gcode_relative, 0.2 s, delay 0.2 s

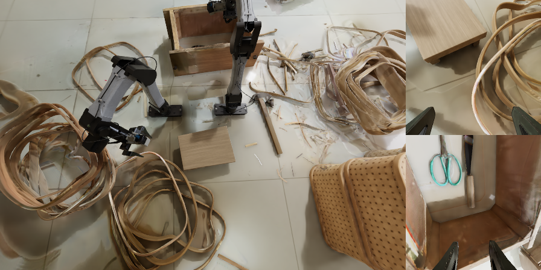R 422 -170 263, 32 2 -95, 95 3 32, 37. L -251 248 182, -29 -62 -73, -94 33 9, 92. Camera -414 5 898, 28 -3 -96, -4 -100 2

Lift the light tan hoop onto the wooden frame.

T1 G91 G1 X0.0 Y0.0 Z0.0 A0.0 B0.0 C0.0 S37.2
T2 G91 G1 X-0.2 Y0.3 Z-0.5 A0.0 B0.0 C-0.2 S92.2
